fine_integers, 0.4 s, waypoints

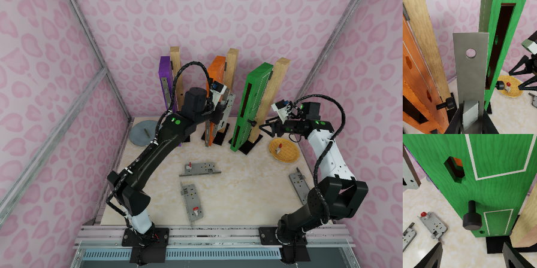R 413 -242 299, 54 71 -46, 70 -68 -23, 67. L 407 -30 420, 68 -67 -30, -70 -72 3, 20. Camera -111 59 883, 63 0 -78, -1 -100 0
41289,-24210,29872,-21600,-7418,-11488,6689,40682,-3044,41975,20618,-8145,14929,1986

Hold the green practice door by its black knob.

41591,-24223,29566,-21563,-7372,-11470,6754,41348,-3101,44209,19882,-7771,15976,0
